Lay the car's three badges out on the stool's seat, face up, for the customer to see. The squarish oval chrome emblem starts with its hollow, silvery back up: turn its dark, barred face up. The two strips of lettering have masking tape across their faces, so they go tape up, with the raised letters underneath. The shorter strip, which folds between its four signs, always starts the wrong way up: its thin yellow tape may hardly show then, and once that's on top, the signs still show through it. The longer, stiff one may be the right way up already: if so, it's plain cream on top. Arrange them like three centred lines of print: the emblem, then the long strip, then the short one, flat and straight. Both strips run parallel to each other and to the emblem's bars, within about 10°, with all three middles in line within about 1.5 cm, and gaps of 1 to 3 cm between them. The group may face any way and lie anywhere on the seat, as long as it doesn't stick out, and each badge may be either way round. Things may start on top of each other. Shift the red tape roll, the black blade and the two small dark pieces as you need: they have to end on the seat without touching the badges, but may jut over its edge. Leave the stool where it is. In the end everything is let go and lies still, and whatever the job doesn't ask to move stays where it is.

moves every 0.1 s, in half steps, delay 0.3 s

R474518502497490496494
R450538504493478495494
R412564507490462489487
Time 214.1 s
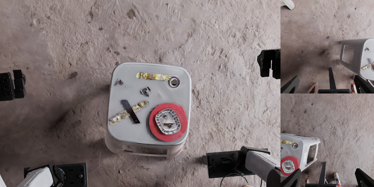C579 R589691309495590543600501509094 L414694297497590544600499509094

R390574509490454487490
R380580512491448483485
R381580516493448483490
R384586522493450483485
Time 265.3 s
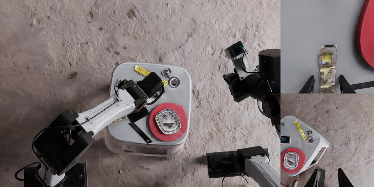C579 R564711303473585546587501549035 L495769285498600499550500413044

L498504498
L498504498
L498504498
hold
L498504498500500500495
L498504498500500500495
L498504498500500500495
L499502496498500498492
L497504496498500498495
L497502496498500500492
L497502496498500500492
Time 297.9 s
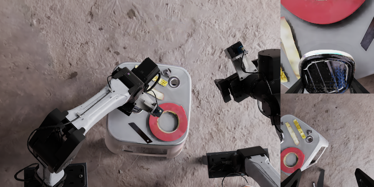C579 R565712303474585545587500549094 L492761292500600500446500416072

hold
hold
hold
L506508501502502498490
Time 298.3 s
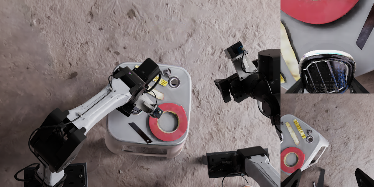C579 R565712303474585545587500549094 L492761292498600498446498416072

L509514503502504498490
L513526504502506498490
L515538506502508498490
L511540506502506498490
L507538505
L502530502
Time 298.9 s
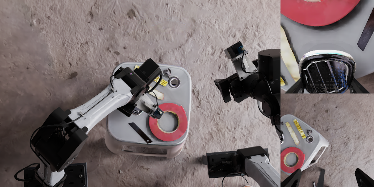C579 R565712303474585545587500549094 L493763292498600498444498417072

L500526500
L500518500
L500514498
L500512498
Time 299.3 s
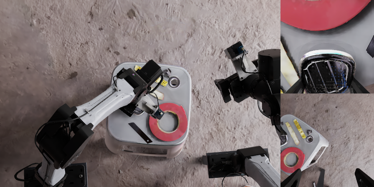C579 R565712303474585545587500549094 L494767292499600499443499418072

L497512496
L497512496
L497512496
L497510496
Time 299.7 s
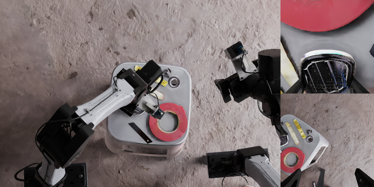C579 R565712303474585545587500549094 L494767293500600499442499418072

L498506498
hold
hold
hold
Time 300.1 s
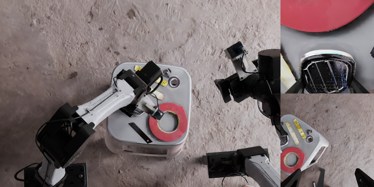C579 R565711303474585545587500549094 L494769292499600499442499418072

L500498500498500500514
L500498500498500500511
L500498500498500500510
hold
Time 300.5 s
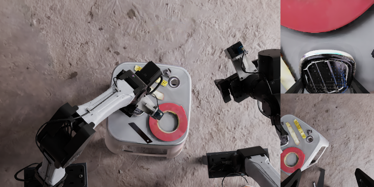C579 R565711303474585545587500550094 L494769292499600499442499418073

hold
hold
L500484500498500500506
L500470498500500500506
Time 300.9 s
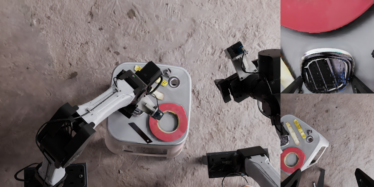C579 R565711303474585546587500550094 L494769292499600499442499418082

L498446500500498500508
L496428501502496498505
L472414504506474489500
L450406502509452478500
L429406501510432472500
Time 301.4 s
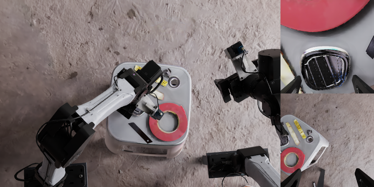C579 R565711303474585546587500550094 L493766292498600497442496418089

L421416502510424470500
L430428503510420470500
L434434502510420470500
L436432508511420468500
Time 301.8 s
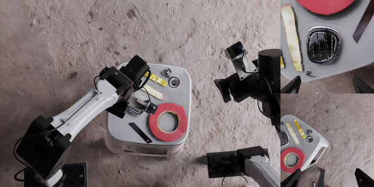C579 R565711303474585546587500550094 L484752292508600502465505407089

L437428512513420468500
L437428512513420466500
L435430510513420466500
L432432508511420466500
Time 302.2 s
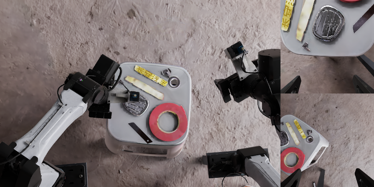C579 R565711303474585546587500550094 L472743292517598510504510401089

L432434506511420468500
L432434504511420468500
L429436501509420468500
L427436501509420468500
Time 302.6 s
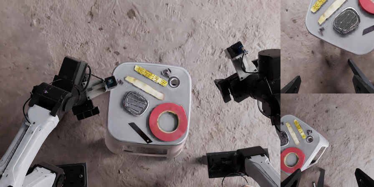C579 R565711303474585546587500550094 L461732294525593526544513411089

L428438503509420468500
L436440504510428470500
L444440507510436472500
L459446508511450478500
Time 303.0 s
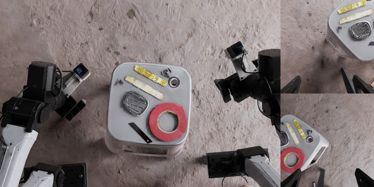C579 R565711303474585546587500550094 L449723294524589539577508436089

L469450511513460482500
L483462509512474488500
L491468507513484492500
L497470509514490496500
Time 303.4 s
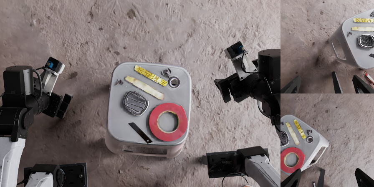C579 R565711303474585546587500550094 L441718295521587545592499460089

L498472510514492496500
L496472511514494498500
L496472513514494498500
L496474513514496498500
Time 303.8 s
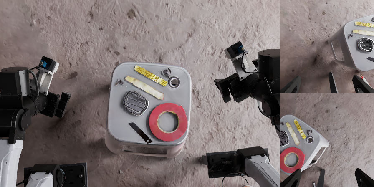C579 R565711303474585546587500550094 L440717294521587546593497464089

L498480512512498500500
L498490510508498501500
L499494508
L499498506
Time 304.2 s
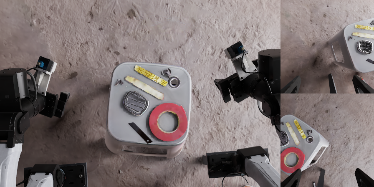C579 R565711303474585546587500550094 L440714295520584550594497466089

hold
hold
hold
hold
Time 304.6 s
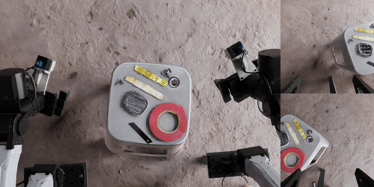C579 R565711303474585546587500550094 L440714296520583552594498467089

hold
hold
hold
hold
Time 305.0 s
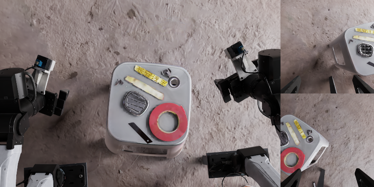C579 R565711303474585546587500550094 L440714296520583552594498467089

hold
hold
hold
hold
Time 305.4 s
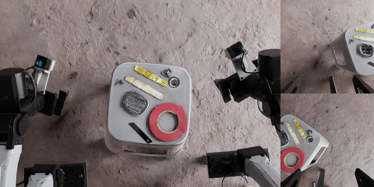C579 R565711303474585546587500550094 L440714296519583552594499467089

hold
hold
hold
hold
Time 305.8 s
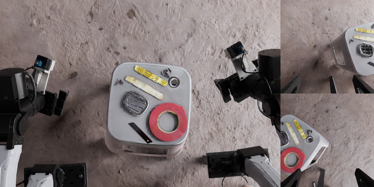C579 R565711303474585546587500550094 L440714296519583552594499467089

hold
hold
hold
hold
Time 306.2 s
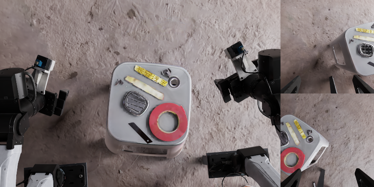C579 R565711303474585546587500550094 L440714296519583552594499467089

done
